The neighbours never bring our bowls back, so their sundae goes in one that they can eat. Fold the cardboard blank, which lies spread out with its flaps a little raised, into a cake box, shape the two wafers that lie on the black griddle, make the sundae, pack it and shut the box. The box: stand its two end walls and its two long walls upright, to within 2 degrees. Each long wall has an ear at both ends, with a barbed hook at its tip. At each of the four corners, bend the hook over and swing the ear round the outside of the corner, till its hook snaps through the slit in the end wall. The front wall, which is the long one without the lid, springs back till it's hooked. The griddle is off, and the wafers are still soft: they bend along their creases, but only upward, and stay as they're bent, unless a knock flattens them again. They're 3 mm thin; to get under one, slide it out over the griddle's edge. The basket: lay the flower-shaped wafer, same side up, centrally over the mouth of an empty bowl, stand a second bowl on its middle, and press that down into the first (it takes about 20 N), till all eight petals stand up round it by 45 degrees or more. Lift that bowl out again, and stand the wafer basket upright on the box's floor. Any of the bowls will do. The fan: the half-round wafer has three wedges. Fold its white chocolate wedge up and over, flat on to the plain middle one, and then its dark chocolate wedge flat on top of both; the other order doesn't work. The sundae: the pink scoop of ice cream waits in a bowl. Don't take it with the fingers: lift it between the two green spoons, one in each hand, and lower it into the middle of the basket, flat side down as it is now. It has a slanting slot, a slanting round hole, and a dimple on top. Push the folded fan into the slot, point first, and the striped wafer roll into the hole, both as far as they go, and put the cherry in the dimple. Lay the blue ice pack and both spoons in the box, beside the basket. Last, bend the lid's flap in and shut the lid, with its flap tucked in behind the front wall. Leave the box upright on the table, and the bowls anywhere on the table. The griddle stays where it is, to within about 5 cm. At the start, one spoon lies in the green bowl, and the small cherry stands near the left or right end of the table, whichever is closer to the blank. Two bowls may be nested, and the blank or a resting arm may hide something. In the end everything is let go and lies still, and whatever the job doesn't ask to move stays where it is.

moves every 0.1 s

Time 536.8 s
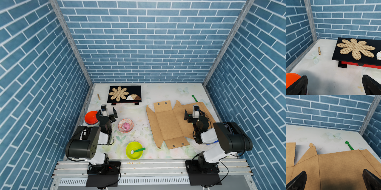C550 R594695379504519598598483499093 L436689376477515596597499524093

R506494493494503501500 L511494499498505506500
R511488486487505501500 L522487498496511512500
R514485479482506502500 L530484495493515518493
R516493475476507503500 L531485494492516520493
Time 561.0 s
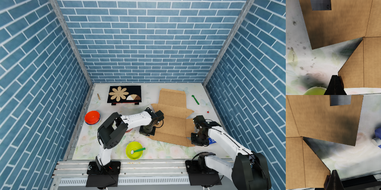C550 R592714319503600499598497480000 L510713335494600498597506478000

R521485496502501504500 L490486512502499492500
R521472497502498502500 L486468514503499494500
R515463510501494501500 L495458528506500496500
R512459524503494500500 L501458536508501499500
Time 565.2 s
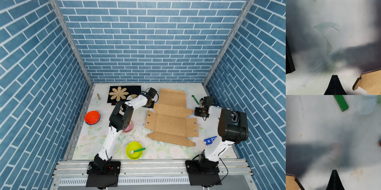C550 R615717384508588546598501480000 L515716403509590543598501479000

R500500508 L504505513503499498500
R500500508 L503507512503499499500
R500499507 L503507511503499499500
R500498506 L503507511503499499500
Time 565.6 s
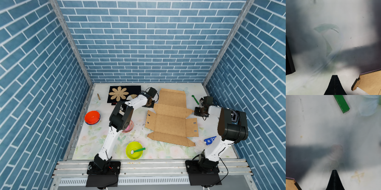C550 R615718385508588547598502481000 L515715404509589544598501479000

R500498504 L503507511503499499500
R501499503 L503507511503499499500
R501500502 L503507511503499499500
L502506510
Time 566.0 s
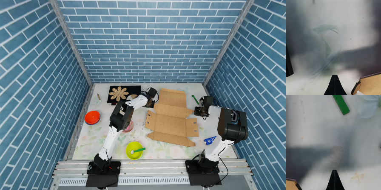C550 R615717386508588547598502481000 L516717405509589544598501479000

L501504508
L501499507
L500496506
L500497505
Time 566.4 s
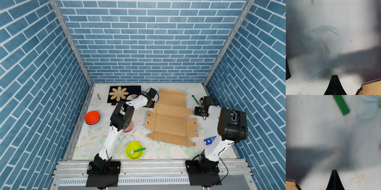C550 R615718386508588547598502481000 L516718405510589545598500479000

L500498504
L500498504
L499498504
L499498504
L499498504
R489498497 L505490499502498499500
R479497495500499499500 L510483493503497499500
R474496494 L515483490503497499500
R473495492499500499500 L518484489502497500500
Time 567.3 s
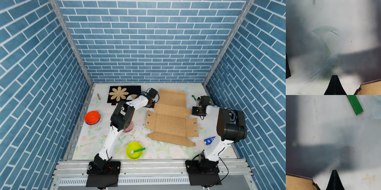C550 R609718387505588548599502485000 L517718405508588546598501481000

R479491494 L522487487
R482488496500503499500 L522490488500498500500
R482486497501503499500 L522493488
R482483501502504499500 L521496488
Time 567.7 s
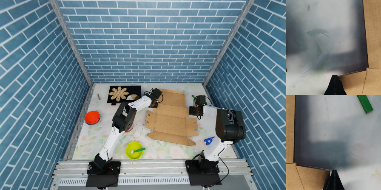C550 R604717387508588547599500484000 L522714404506587549599503483000

R485483501503503500500 L518500488
R486485502503501501500 L518501487497501498500
R500491496502500503500 L505499490498503496500
R513496490501499504500 L492497493498504495500
